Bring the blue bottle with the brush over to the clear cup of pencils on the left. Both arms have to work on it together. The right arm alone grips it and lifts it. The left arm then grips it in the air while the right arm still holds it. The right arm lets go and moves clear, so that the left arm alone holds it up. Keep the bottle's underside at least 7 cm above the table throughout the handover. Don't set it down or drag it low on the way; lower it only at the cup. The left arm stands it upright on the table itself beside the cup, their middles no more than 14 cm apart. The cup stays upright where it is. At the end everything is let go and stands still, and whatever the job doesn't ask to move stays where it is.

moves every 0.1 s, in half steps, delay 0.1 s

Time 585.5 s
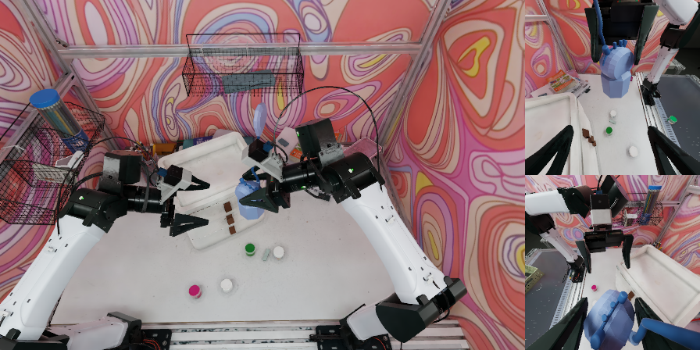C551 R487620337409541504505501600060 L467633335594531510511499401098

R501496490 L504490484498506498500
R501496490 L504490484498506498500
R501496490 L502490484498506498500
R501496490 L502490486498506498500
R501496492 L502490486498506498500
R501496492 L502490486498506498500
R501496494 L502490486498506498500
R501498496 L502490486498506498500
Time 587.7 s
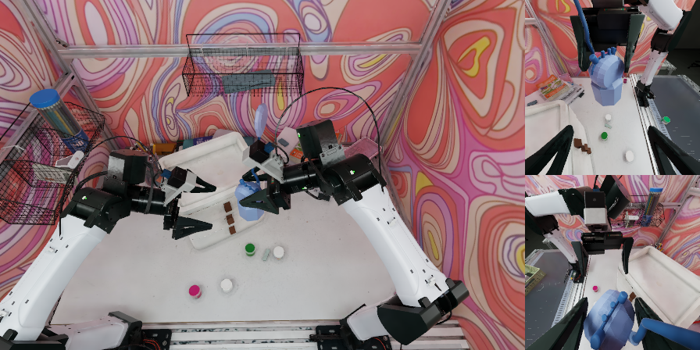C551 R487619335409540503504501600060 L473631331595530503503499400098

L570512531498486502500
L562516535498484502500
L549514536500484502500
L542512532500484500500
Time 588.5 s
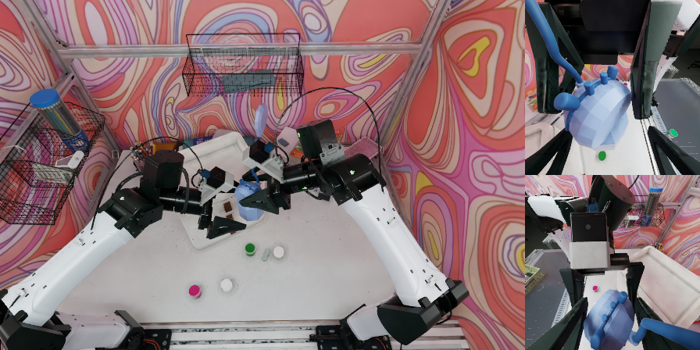C551 R487619335409540503504501600060 L490633332595530503503498400098

L517508521502490500500
L517508521502490500500
L519508521502490500500
L517504521502490500500
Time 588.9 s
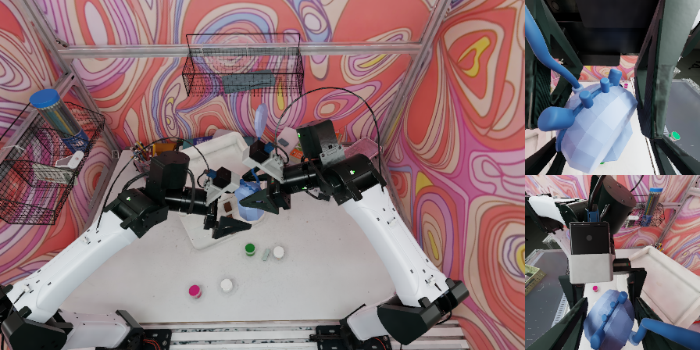C551 R487619335409540503504501600060 L492633332595530503504498400098

L511502520502490498494
L505498519502490498494
L501496518502490498488
L500498516502492498488
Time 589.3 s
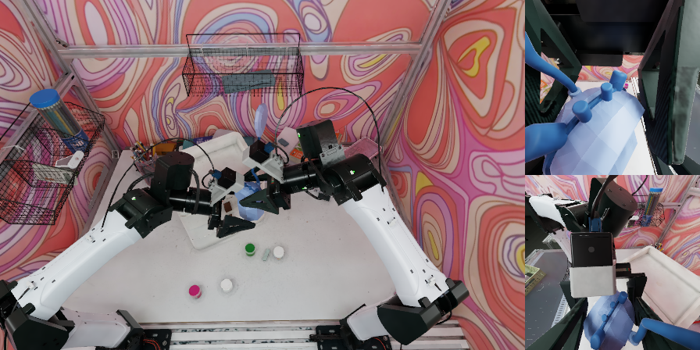C551 R487619335409540503504501600060 L494634333595531503504498400091

L500498516502492498488
L500498516502492498488
L500498516502492498488
L500498516502492498488
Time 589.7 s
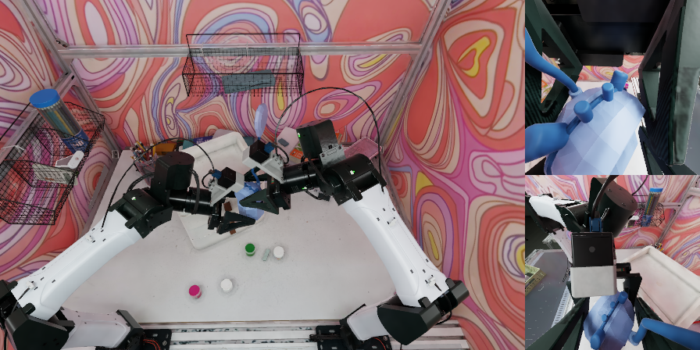C551 R487619335408540503504502600060 L494634333595531504505498400072

L500498514502494498488
L501498510502496498488
L501498506502498498488
L501500506502498498488
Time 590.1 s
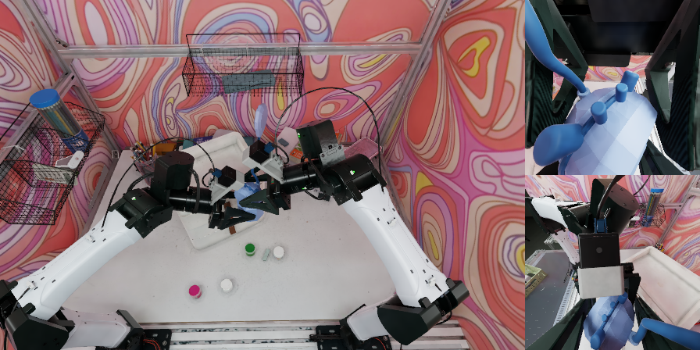C551 R487619335408540502503502600060 L494634334595531506507498400060

L501500506502498498488
L501498506502498498494
L501500506502498498494
L501498506502498498494
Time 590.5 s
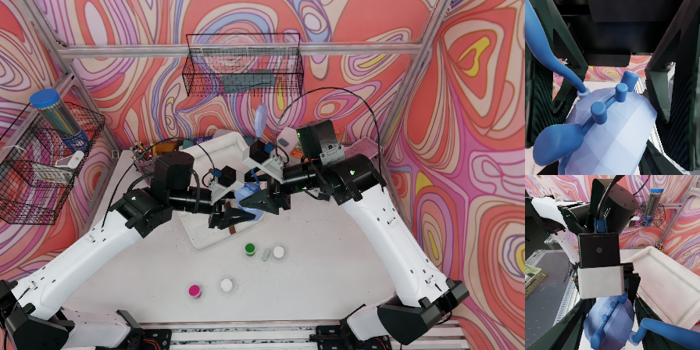C551 R487619335408540502503502600060 L494634334595531506507498400059

L501498506502498498504
L501500506
L501500506
L501500506
L501500506
L501500506
L501500506
L499498504
L499498504
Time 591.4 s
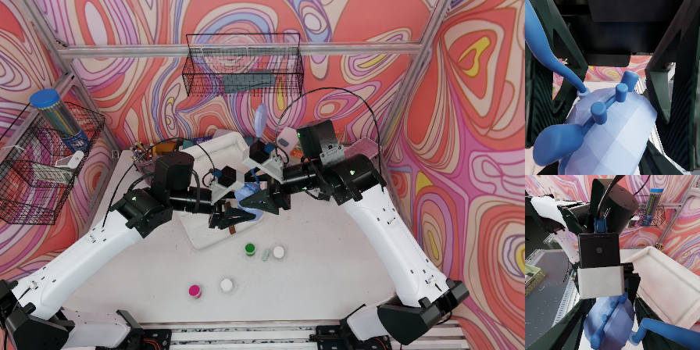C551 R487619335408540502503502600060 L494634334595531506507499400059

L499498504
L499498504
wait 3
R500500500498500500538
R500500500498500500538
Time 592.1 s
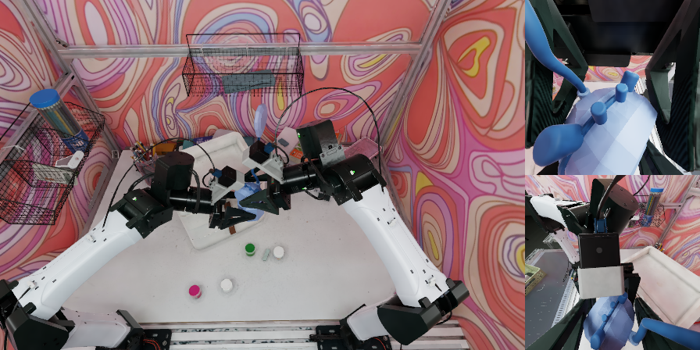C551 R487619335409540503504501600068 L494634334595530507507499400059

R500500498498498500523
R499500496
R499500496
R499500494
R519494495
R539490494496498499500
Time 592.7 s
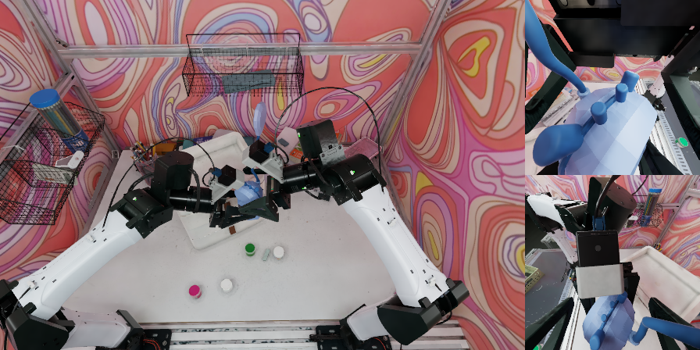C551 R487619336409540504504500600097 L495634335595530507508499400059

R566484494496502501500 L479502495500498500500
R579480485494502501500 L459504492498496502500
R572480476493500503500 L451500489500496500500
R565476471493504503500 L432490482502488498500
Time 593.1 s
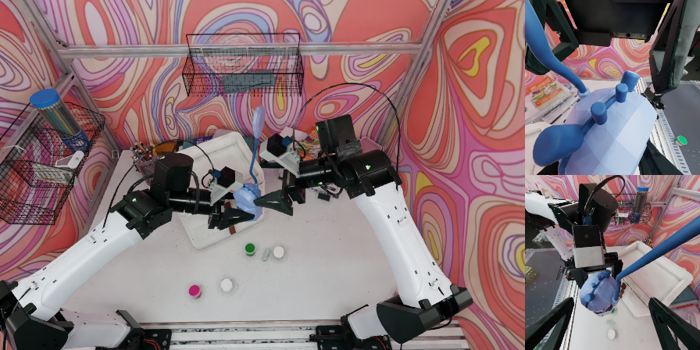C551 R498618341410542511512499599097 L492636336594532509510497401059

R561476473493508505500 L419490472505486497500
R564476479493512505500 L408496466502480498500
R544480478493506505500 L435494476502486498500
R531482482493506505500 L438502481500482500500
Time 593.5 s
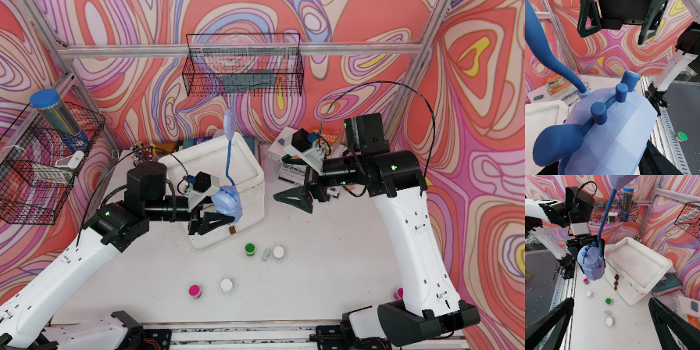C551 R509615342411541521522498597097 L480636333593530519520499402059

R524486485491510505500 L433516486498478502500
R529484492493516505500 L415528485495470503500
R522486489493512505500 L435514486498476502500
R517490492493510505500 L437514487498476500500
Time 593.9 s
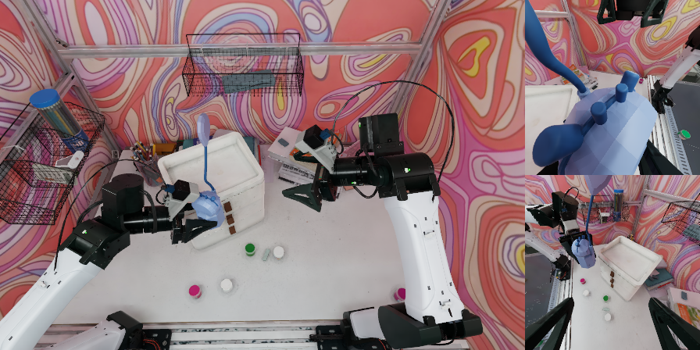C551 R514614343413541528530498596097 L469638331591530530531499405059

R512496500493510503500 L434526492496472501500
R513500506492514503500 L422540495494466501500
R510502501492510503500 L420542494496466501500
R505502497493506503500 L422542497498466502500
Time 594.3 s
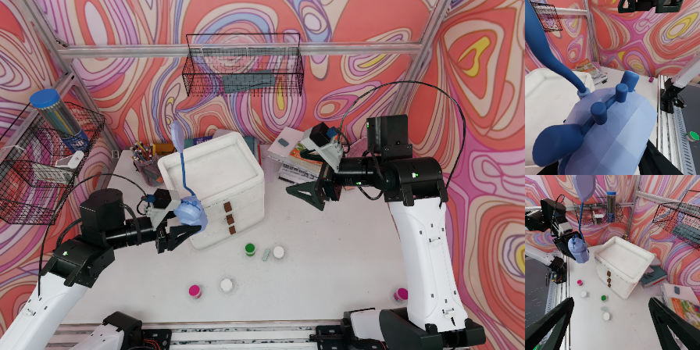C551 R516612343415540533536498593097 L458642330585530543545499411059

R503502494493502503500 L423548501496466501500
R501504494493500503500 L426552507496468501500
R499502494493498503500 L430556512496470501500
R499504492493498503500 L433554514498472500500
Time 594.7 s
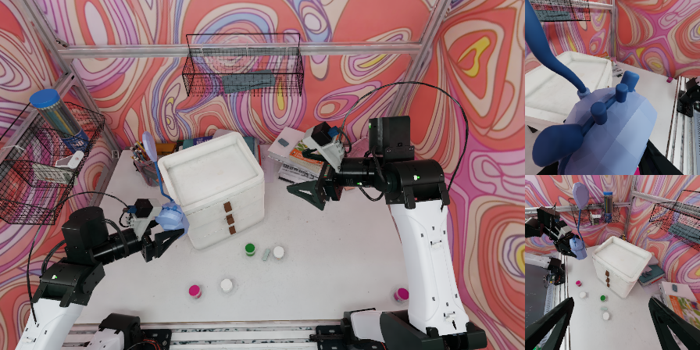C551 R517612344415540535538498593097 L445650332574531560563499422059

R499504492493498503500 L458536508500484500500
R499504492493498503500 L461530515504486501500
R499502492493498503500 L460524524508486501500
R499502492493498503500 L446534535508482501500
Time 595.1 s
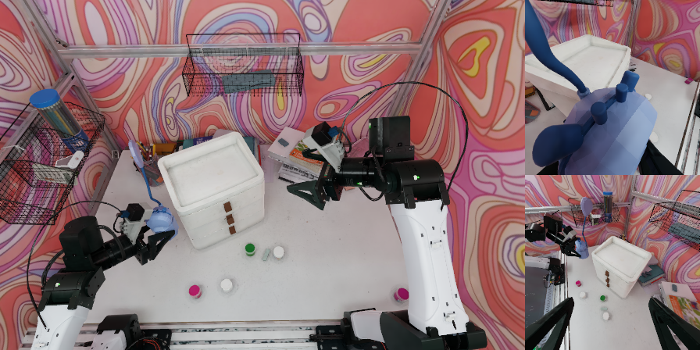C551 R517612344415540535538498593097 L437658334566534567573496431059

R497502492493498503500 L462522527510486501500
R497502492493498503500 L466516537510490501500
R497502492493498503500 L467514548512490502500
R497502492493496503500 L454522562510486501500
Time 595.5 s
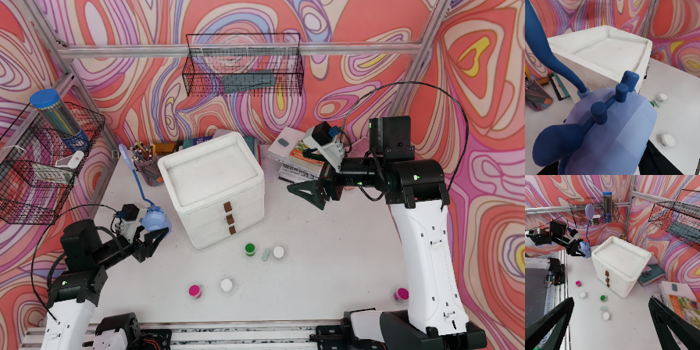C551 R517612344416540535538499592097 L429665339557535574580496440059

R497502492494496501500 L463516547510490503500
R498502490494496501500 L464508553510490503500
R497502492494496501500 L463504561512488504500
R497502492494496501500 L457508574512486504500
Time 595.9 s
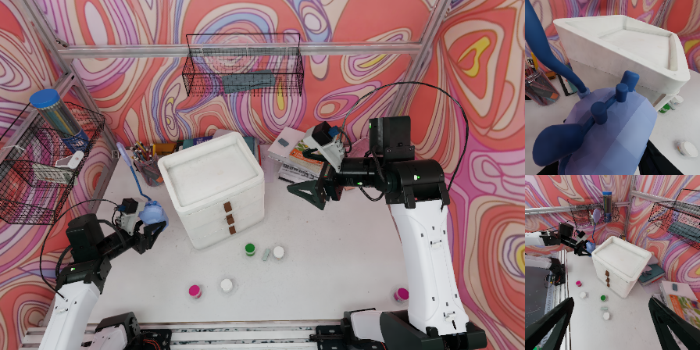C551 R517612344416540535538499592097 L423671348552536577584494446059

R497502492496496501500 L463506559512488504500
R497502492496496501500 L463506561512486504500
R497502492496496501500 L462498565514486504500
R497502492495496503500 L458504581512484504500
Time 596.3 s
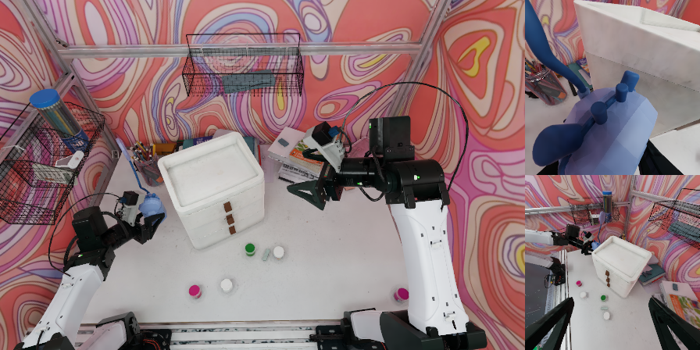C551 R517612344416540535538499592097 L418677357548537580587495450059

R497502492496496501500 L464500563510486503500
R497502492496496501500 L463486569514486504500
R497502492496496501500 L462476579519486505500
R497502492496496501500 L456484593518484505500
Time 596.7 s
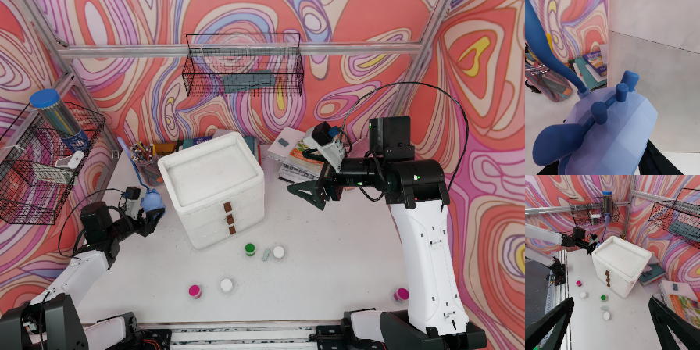C551 R517612344416540535538499592097 L413684366543539582590493456059

R497500492495498503500 L465484574516486504500
R497500493 L467486572516484504500
R497498493 L467486576518482505500
R499500496 L459498589516478504500
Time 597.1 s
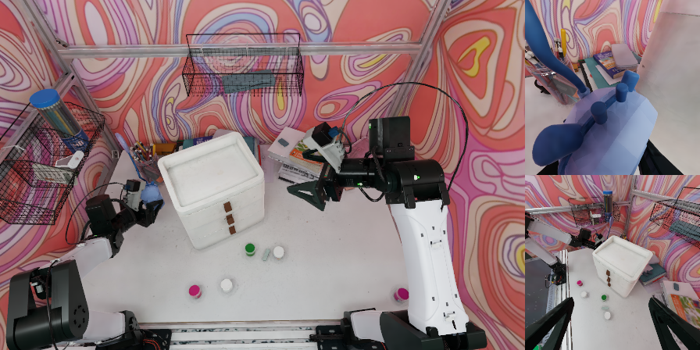C551 R517613344415541535538500593097 L408688376536538585593494463059

R499500496 L469494570514482504500
R499500496 L470500564514478504500
R499500496 L471508562516474504500
R499500496 L467526570514470504500
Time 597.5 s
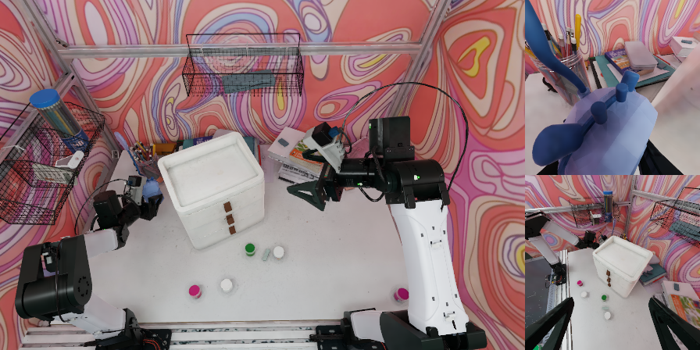C551 R517612344415540534538500593097 L404694384528539588596495472059

R499500496 L471516556512476504500
L473512547516476504500
L476504541519478505500
L480512538518480505500
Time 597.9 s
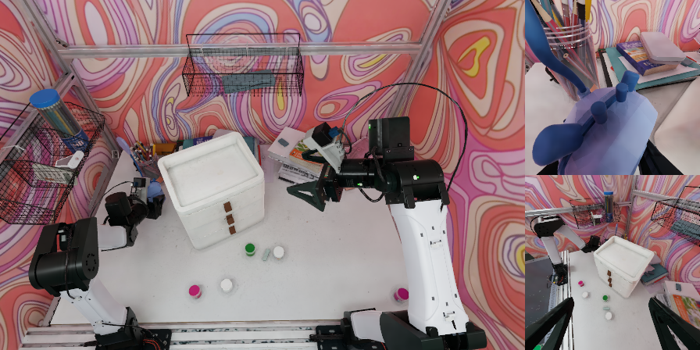C551 R517613343415540534537502593097 L401704390518540590598496483059

L483514530514484502500
L486506524514486502500
L489500521514490502500
L491500517514492502500
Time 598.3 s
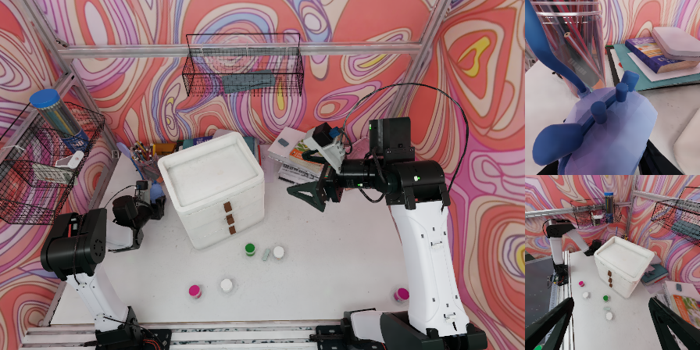C551 R517612343415540534537502593097 L399710392511539592599497489059

L496500514510494501500
L496500512510496501500
L499500510508496501500
L499504510508498501500
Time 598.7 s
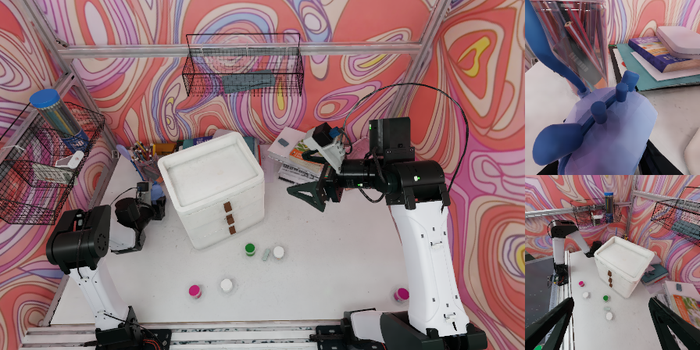C551 R517612343415540534537502593097 L398713393509537593600497491059

L499506508506498501500
L501504508506498501500
L501504506
L501502504
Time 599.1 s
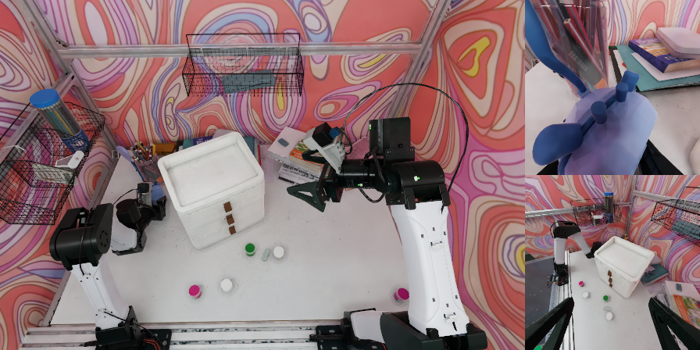C551 R517612343415540534537502593097 L398713394509535593600498491059

L502502502
hold
hold
hold
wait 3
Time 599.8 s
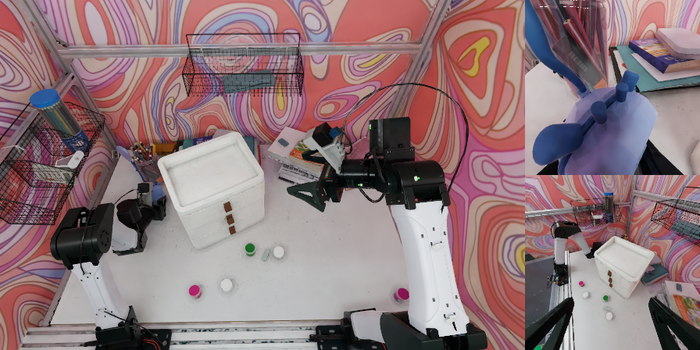C551 R517612343415540534537502593097 L398714394508534594600498492059

hold
hold
L500502500500500500540
L500502500500500500540
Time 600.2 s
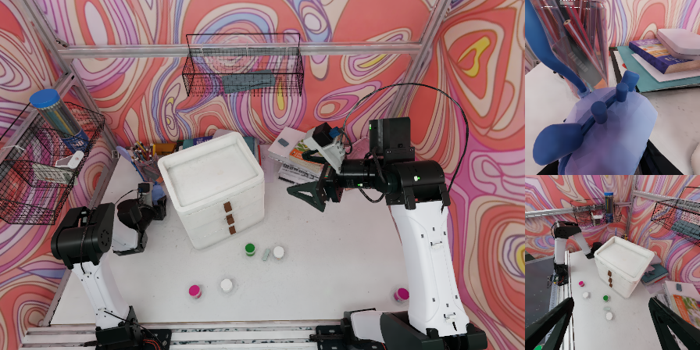C551 R517612343415540534537502593097 L398713394508533594600498492067

L500504500498500500524
L500506500
L500506500
L500506500
L497496479494500501500
L496486461492500501500
L494468434486500502500
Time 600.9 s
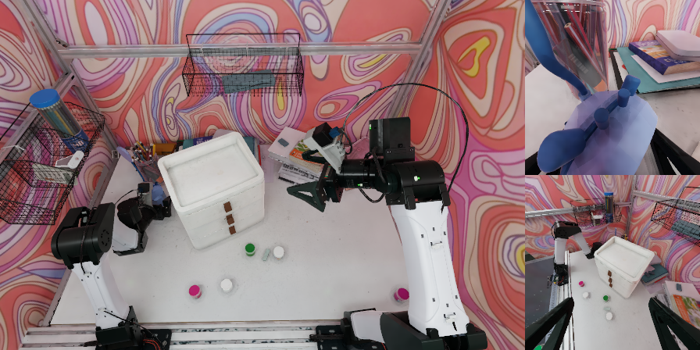C551 R517612343415540534537502593097 L398713394508534594600498492098

L492446420481500503500
L489440422479500503500
L487454421475502504500
L494488430469504502500
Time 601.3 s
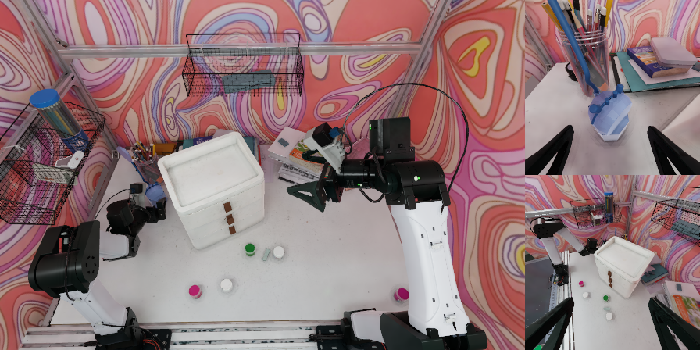C551 R517612343415540534537502593097 L398701385507535593600499494098

L499512437468504499500
L503528452472504500500
L503530464478504499500
L502524474484504500500
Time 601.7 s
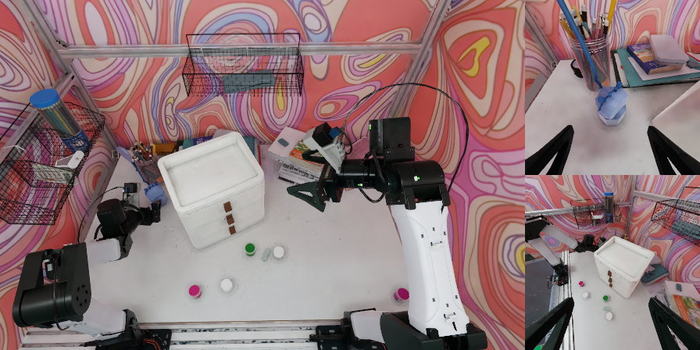C551 R517612343415540534537502593097 L397698379507543590600499493098

L499516480490502501500
L498508484492502501500
L498506486494502501500
L498504486
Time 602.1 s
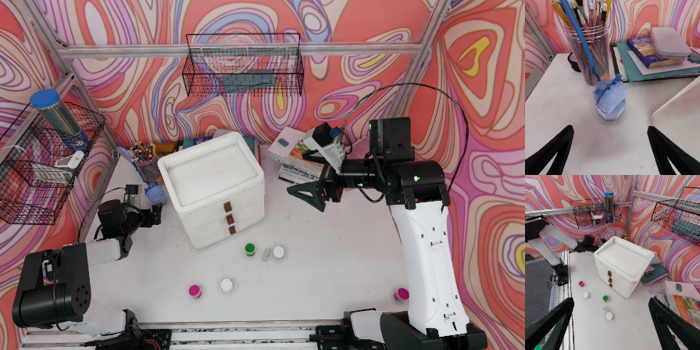C551 R517612343415540534537502593097 L398700378507546588600498493098

L498502488
L498502488
L498500488
L498500488
L498500488
L498500488
L498500488
L498500490
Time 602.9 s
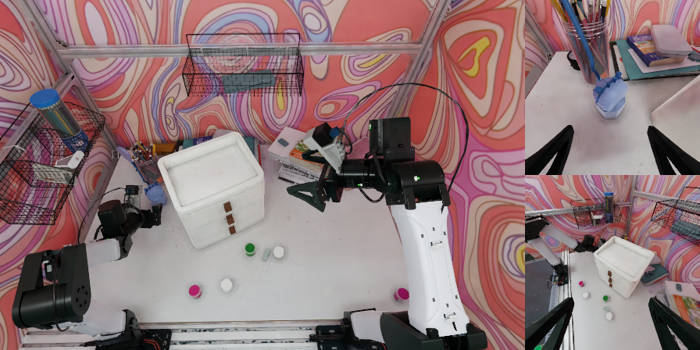C551 R517612343415540534537502593097 L398700377507547588600498493098

L498502490
L498502490
L498500490
L499500490
L499500492
L499500492
L499500492
L499500492
L499500492
L499500492
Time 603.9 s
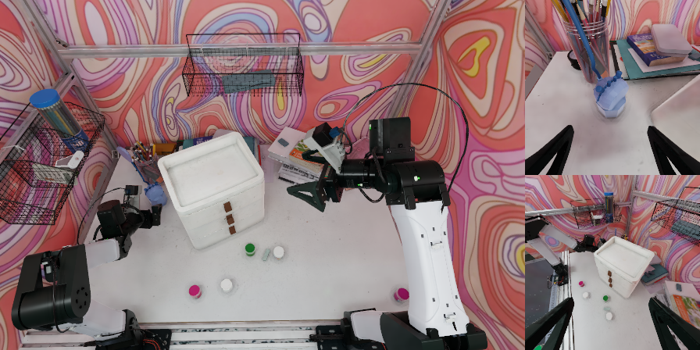C551 R517612343415540534537502593097 L397700377507548588600498493098

L501502494
L501504496
L501504496
L501504496
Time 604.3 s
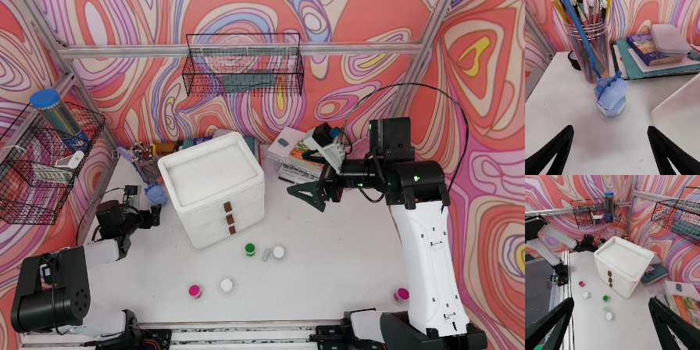C551 R517612343415540534537502593097 L397700376507548588600498493098

L501504496
L500504498
L500504498
hold
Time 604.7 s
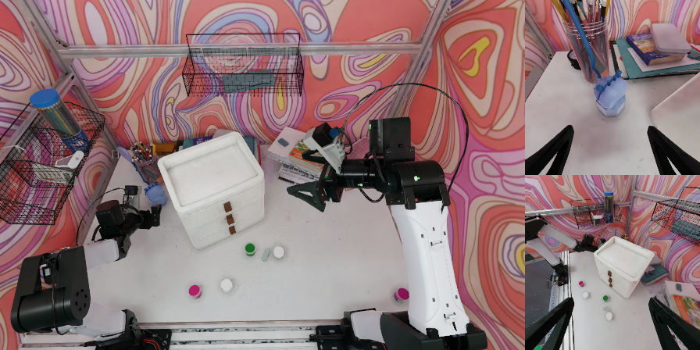C551 R517612343415540534537502593097 L397700376508548587600498492098

hold
hold
hold
hold
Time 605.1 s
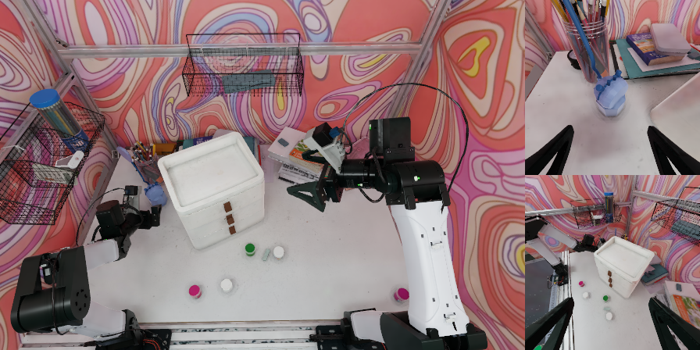C551 R517612343415540534537502593097 L397700376508548587600498492098

hold
hold
hold
hold
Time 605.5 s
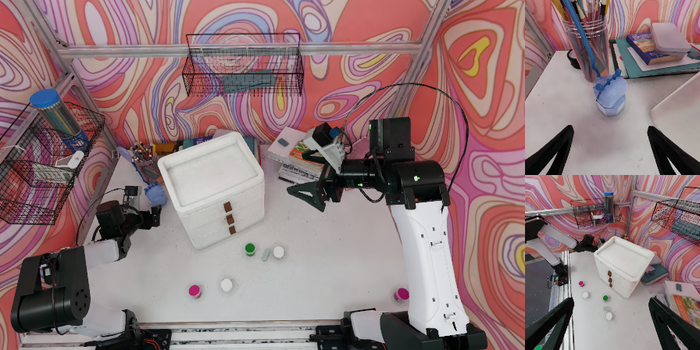C551 R517612343415540534537502593097 L397700376508548587600498492098

done
